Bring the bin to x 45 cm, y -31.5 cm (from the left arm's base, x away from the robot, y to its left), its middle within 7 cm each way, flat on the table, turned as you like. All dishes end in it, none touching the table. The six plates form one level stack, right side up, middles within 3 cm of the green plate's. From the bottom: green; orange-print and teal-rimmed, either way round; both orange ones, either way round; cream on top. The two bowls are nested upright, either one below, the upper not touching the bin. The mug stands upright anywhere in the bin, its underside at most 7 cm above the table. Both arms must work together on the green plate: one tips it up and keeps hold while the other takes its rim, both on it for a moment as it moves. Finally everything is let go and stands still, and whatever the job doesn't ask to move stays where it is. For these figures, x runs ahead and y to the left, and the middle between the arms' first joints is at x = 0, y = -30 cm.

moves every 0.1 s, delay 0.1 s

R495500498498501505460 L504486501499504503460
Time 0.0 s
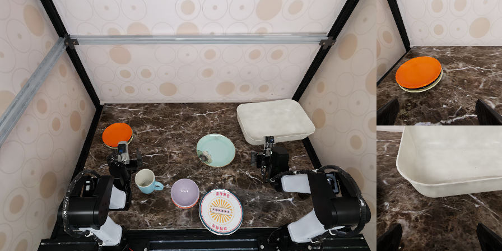C551 R592708378503553585600494501093 L436694372486516598599507513092

R491501496496502510460 L509471502498508507460
R491500496496503511460 L509466503499508507466
R486495497497503514476 L513460505499511509486
R483492497497503517486 L516470504494513511493
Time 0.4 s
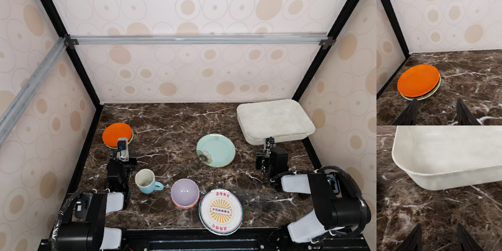C551 R591711376502558582600499498039 L438684372490513599599511508044

R482490498497503518500 L517475502492513512500
R480489498497504521500 L519469502493515513500
R477489498496504523500 L522469501493517515500
R480489500497503519500 L519478500493515512500
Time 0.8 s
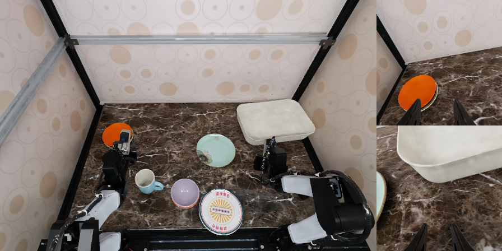C551 R586712373496562578599515493031 L442673373501516599597522496040

R479490498496504521500 L522479498494516513500
R477489497495505523500 L526481496494518515500
R473489495494505527500 L532480495495520517500
R471488495493505528500 L536478495498522517500
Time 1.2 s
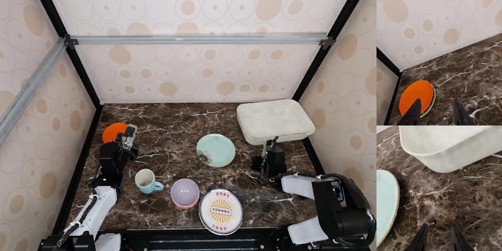C551 R582712371489565575595530488031 L446669373511523597593532482040

R471488495493505529500 L540485494499523517500
R470489495492505529500 L540492493498523517500
R470488494492505529500 L540498493499523518500
R470488494492505529500 L541501495500523518500
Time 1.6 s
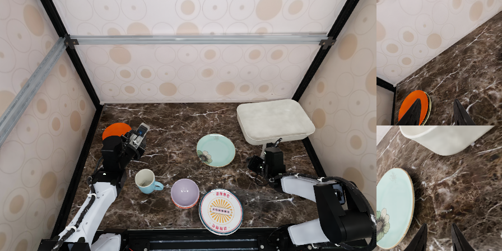C551 R575712368477568570583551478031 L456665372526529592581545463040

R470487495493505530500 L542507496500523517500
R470487494493506530500 L543510496501523517500
R470488493493505530500 L543510497502523517500
R469489492493505530500 L543510497503523517500
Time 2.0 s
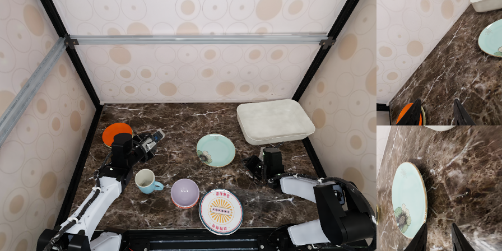C551 R566711365463566565563570465031 L470670370542539582559557443040

R473490493494504527500 L543511498503522516500
R475490495495504525500 L543512498504522516500
R481490498497502518500 L531505499504516511500
R487492500499501512500 L530505500504516510500
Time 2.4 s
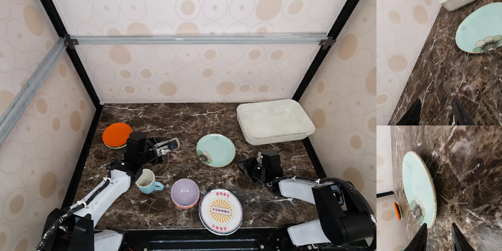C551 R560710362452561563542579456031 L482678369551547571535564432040

R491493502501500507500 L532506500504516511500
R493495501501499504500 L530504500504514509500
R494496501501498502500 L532508499503515510500
R495497500501498502500 L532511499503516511500
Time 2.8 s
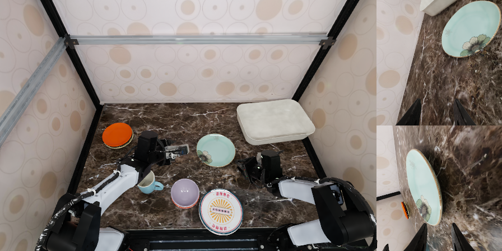C551 R558709362449559563536581454031 L491683369556553564518568429040

R496497501 L528507501504513509500
R497498501 L530511500504514510500
R498499501 L532513499504514512500
L529509501504512510500
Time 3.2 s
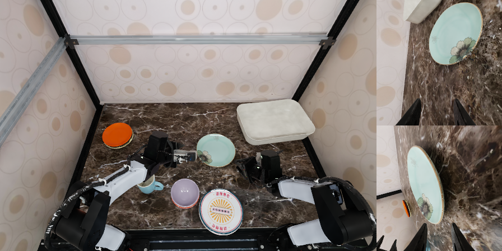C551 R557708362447557563536582455031 L500688368559558556500569428040

L528510500503512510500
L523510500503511509500
L524510500503510509500
L521509499503509508500
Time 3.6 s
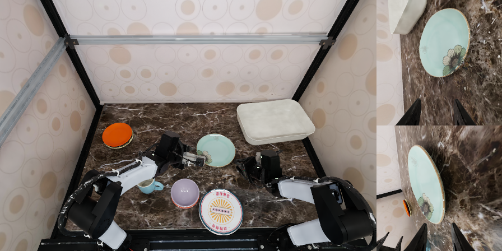C551 R557708362447557563536582455031 L508693367560563549484570430040

L517507499502507507500
L514504500502506506500
L513502501502505505500
L512502500502504504500
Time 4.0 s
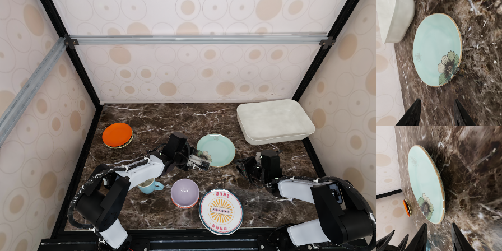C551 R557708362447557563536582455031 L513697366559567546473569433040

L511502500501504503500
L510502500501504503500
L511502501501504503500
L509500501501503502500
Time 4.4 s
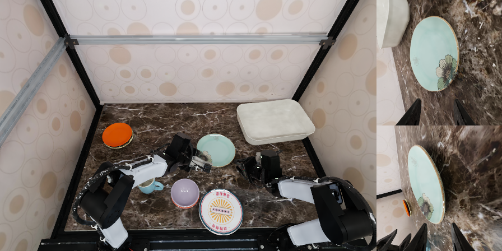C551 R557708362447557563536582455031 L515699366558568544469569435040

L507499500
L505498501
L504497501
L505497501
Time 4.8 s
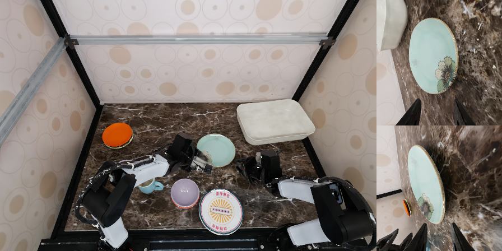C551 R557708362447557563536582455031 L516699366558569544467569436040

L505497501
L504498501
L502499500
hold
hold
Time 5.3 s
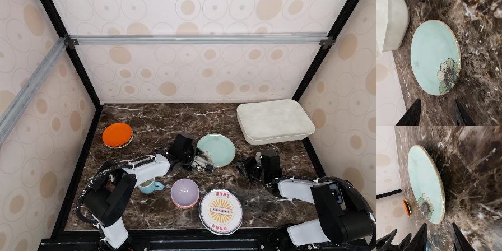C551 R557708362447557563536582455031 L517699366558569544466569436040

hold
hold
R497506504
R494513507
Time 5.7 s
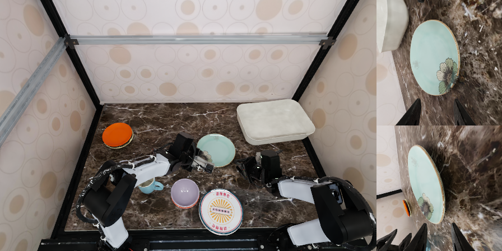C551 R557709362447557562536582455031 L517699366558569543466569436040

R491518510
R490516514
R490505518505502501500
R491497521506502502500
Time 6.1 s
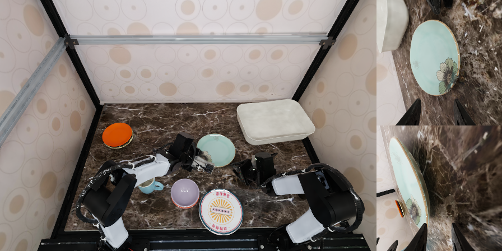C551 R554717363446560559538580453031 L517699366558569543466569436040

R492495519504502501500
R493495517503502501500
R492495515502502501500
R493495515
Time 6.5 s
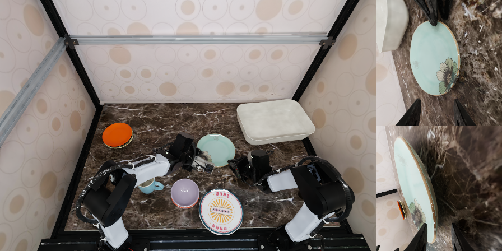C551 R551717367446558561537581455031 L517699366558569543466569436040

R493496515
R493496516
R495497512
R498496508
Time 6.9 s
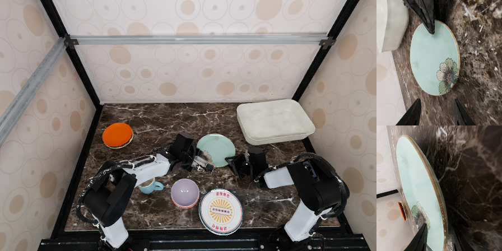C551 R549717370446558561537582456031 L517699366558569543466569436040

R501498505500503500469
R501499503500502500469
R501499503501502501489
R501500502501501501493
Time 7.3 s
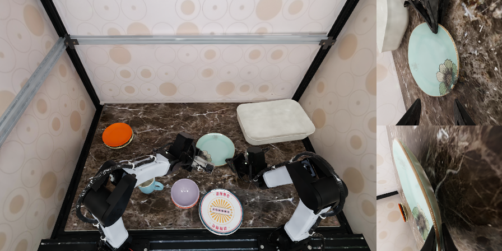C551 R548717371447558562537581455008 L517699366558569543466569436040

R501500502501501500493
R501500502501501500493
R502496501
R502491502
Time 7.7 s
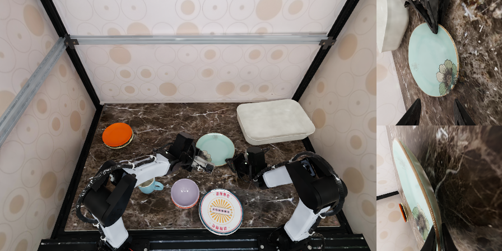C551 R548717371446558562536582455008 L517699366558569543466569436040

R502488501497501501493
R502484500492501502493
R502478499486501503493
R501474498481501505493
R501474497481501506493
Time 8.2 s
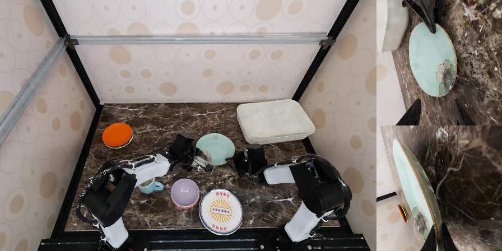C551 R548715371447563557536577448008 L517699366558569543466569436040

R501475496482501507493
R501480495488500506493
R500484495493500505493
R499486495496500504493
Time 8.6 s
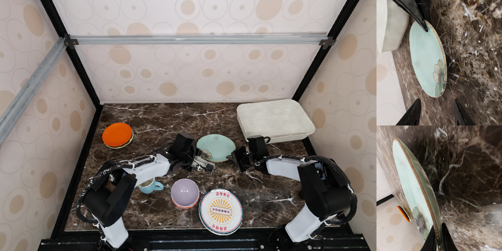C551 R549711371446570547533569436008 L517699366558569543466569436040

R499487496497500504493
R499488497498500504493
R499488497498500504493
R498489498499500503493
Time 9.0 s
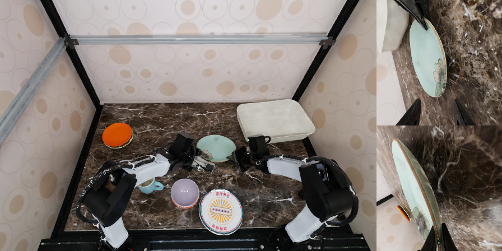C551 R549711371446570546533568434008 L517699366558569543466569436040

R498490501
R497491504502500502494
R497492505503499502494
R498493505504499502494
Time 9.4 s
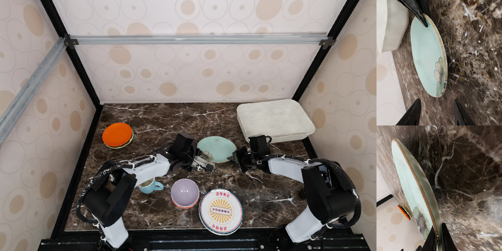C551 R549710369445571543531566431008 L517699366558569543466569436040

R498493505504499501494
R498493505504499501494
R498493506504499501494
R498493506504499501494
R498493506504499501494
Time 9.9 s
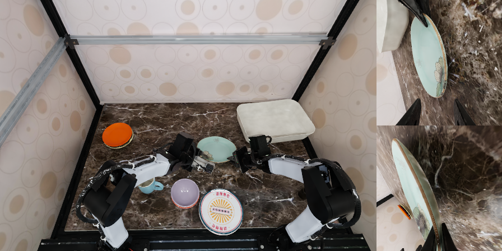C551 R549709369444571543531566431008 L517699366558569543466569436040

R498494506504500500494
R498494506504500500494
R498494506504500500494
R499494506504500500494
R499494505503500500494
R500495504
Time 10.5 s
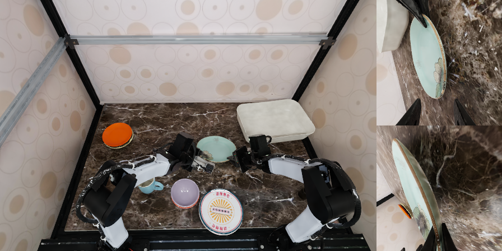C551 R549709369444570543531567432008 L517699366558569543466569436040

R500497503
hold
hold
hold
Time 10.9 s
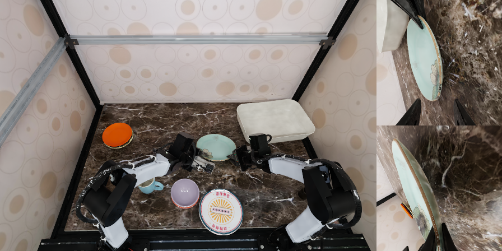C551 R549708370444569545531568434008 L517699366558569543466569436040

hold
L506509504503500500500
L513517509507499499500
L516522511507499499500
L515523512506499499500
L512519513504499499500
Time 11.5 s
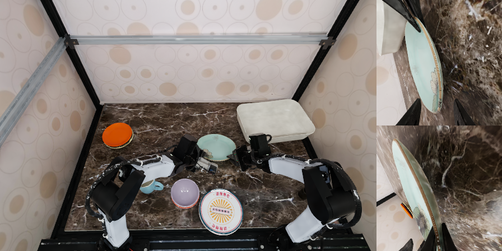C551 R549708370444569545531568434008 L522704368558567546466571439040

L512515514503499499500
L509506511503499498500
L507497508503499498500
L504493504503499498460
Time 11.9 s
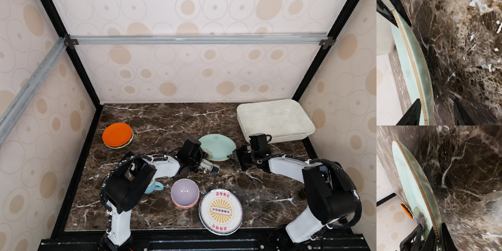C551 R549708370444569545531568434008 L524710371557567547465572440040

L502494503502499498460
L502495502501500498482
L501497501501501500493
L501497501501501500492
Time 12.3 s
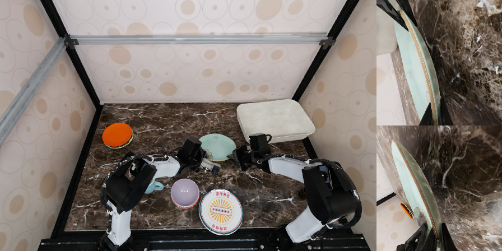C551 R549708370444569545531568434008 L525710372558566548467573440008

L501497501501501500492
L501497501
L501497501
L501497501
L501497501
R500499499500500501494 L501495501
R500496499 L501492501502501500492
R500492499501500500494 L501488501503501499492
R499487498502500500494 L500483500504501499492
R500482498503500500494 L500478500505501499492
